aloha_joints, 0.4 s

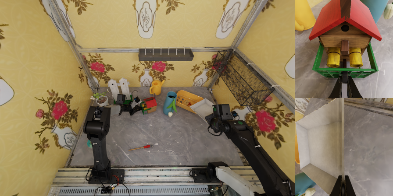R joints 3 59 52 -50 17 66, 266 -341 179, 54 -27 -80, -80 -44 -40, 3. L joints -7 121 72 -5 50 46, 454 124 53, 29 -80 -52, -94 -34 0, 7. Camera -59 61 802, 64 0 -77, -1 -100 -1
[-0.114, 2.114, 1.263, -0.081, 0.866, 0.807, 0.08, 0.059, 1.030, 0.914, -0.869, 0.302, 1.147, 0.03]

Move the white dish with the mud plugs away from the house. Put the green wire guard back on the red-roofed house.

[-0.114, 2.114, 1.263, -0.081, 0.866, 0.807, 0.00, -0.264, 0.760, 0.699, -0.863, -0.186, 0.735, 0.00]
